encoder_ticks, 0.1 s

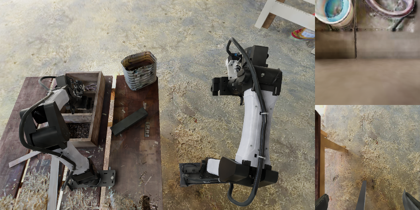R joints -14 78 99 -83 -6 -11, 279 -308 301, 48 0 -88, -2 -100 -1, 92. L joints 17 105 65 -34 7 18, 374 357 28, 31 -2 -95, -2 -100 1, 82. Camera -90 -29 866, 47 -2 -88, -4 -100 0
1891,2935,3171,1098,1976,1924,92,2243,3239,2790,1665,2125,2248,82

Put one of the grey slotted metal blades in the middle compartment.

1891,2935,3171,1098,1976,1924,92,2244,3231,2791,1666,2121,2245,77
